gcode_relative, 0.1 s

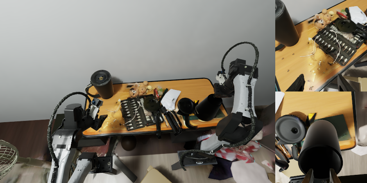R 277 -426 224, 12 -3 -99, -16 -99 1, 26. L 212 215 238, 63 -43 -65, -57 -82 -1, 52. Camera -103 29 923, 54 -1 -84, -7 -100 -3

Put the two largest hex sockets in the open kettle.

T1 G91 G1 X-0.4 Y12.1 Z0.4 A0.0 B0.0 C1.0 S25.5
T2 G91 G1 X0.0 Y0.0 Z0.0 A0.0 B0.0 C0.0 S52.3
